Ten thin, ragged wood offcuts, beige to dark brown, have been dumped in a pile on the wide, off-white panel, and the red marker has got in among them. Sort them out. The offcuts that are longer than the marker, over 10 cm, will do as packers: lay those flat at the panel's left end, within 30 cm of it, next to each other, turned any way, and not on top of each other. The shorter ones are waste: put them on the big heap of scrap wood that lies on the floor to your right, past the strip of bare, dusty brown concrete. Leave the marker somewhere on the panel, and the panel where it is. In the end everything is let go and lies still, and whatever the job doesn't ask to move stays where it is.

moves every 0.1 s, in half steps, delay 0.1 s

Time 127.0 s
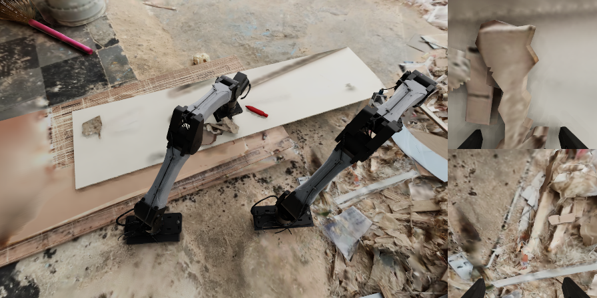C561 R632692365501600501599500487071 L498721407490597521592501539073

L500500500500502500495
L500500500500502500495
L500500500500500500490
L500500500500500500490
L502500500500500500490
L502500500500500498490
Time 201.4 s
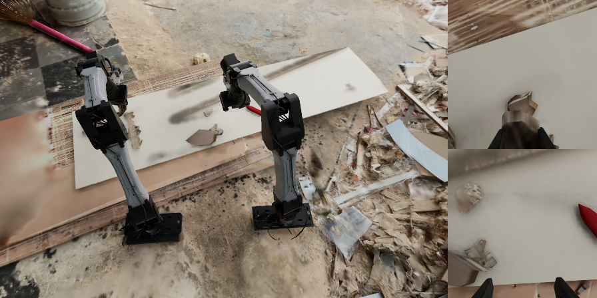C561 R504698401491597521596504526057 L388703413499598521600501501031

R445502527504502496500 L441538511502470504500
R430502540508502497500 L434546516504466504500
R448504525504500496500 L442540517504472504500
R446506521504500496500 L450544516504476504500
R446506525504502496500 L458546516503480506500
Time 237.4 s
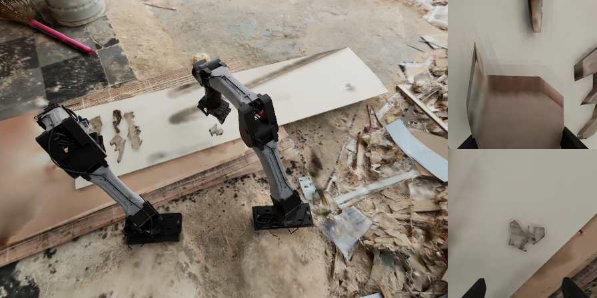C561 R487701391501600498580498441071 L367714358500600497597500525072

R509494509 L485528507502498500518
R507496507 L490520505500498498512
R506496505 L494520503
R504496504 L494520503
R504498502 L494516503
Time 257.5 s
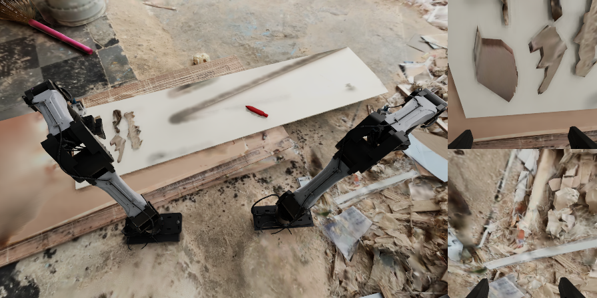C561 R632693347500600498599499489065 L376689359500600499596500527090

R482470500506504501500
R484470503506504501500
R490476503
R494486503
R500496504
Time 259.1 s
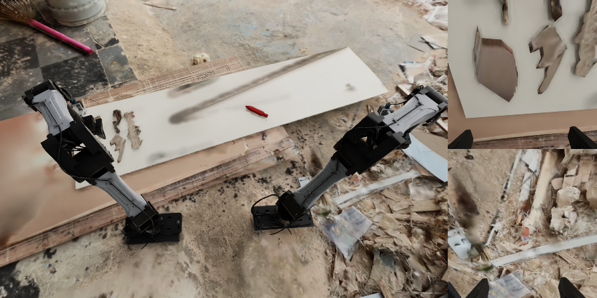C561 R630689347500600501599500486065 L376689359500600499596500527090

hold
hold
hold
hold
hold
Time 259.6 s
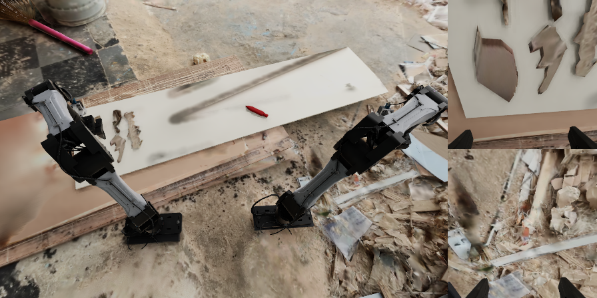C561 R630689347500600501599500486065 L376689359500600499596500527090

hold
hold
hold
hold
hold
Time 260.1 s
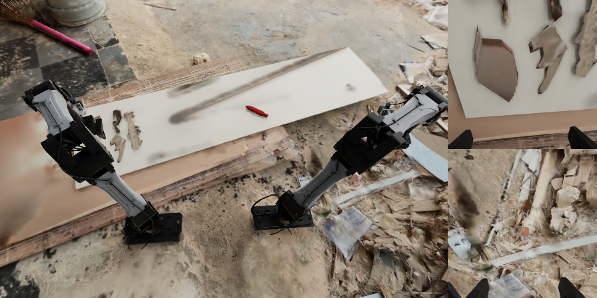C561 R630689347500600501599500486065 L376689359500600499596500527090

done
